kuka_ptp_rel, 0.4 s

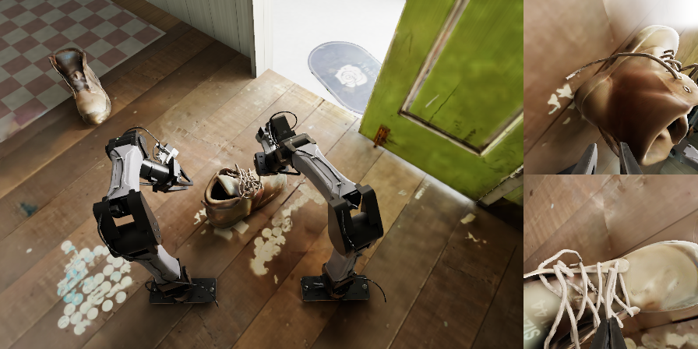R joints 24 95 78 -47 -21 13, 336 -9 168, 21 50 -84, 32 -85 -42, 3. L joints 17 95 79 -80 37 9, 289 216 173, 8 -60 -80, 16 -78 61, 22. Camera -173 -31 1008, 51 1 -86, -1 -100 -3

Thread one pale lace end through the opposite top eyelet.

R: PTP_REL {A1 5.44, A2 4.57, A3 12.43, A4 -11.05, A5 6.00, A6 -10.86}
R: GRIP(0.0)
L: GRIP(21.9)
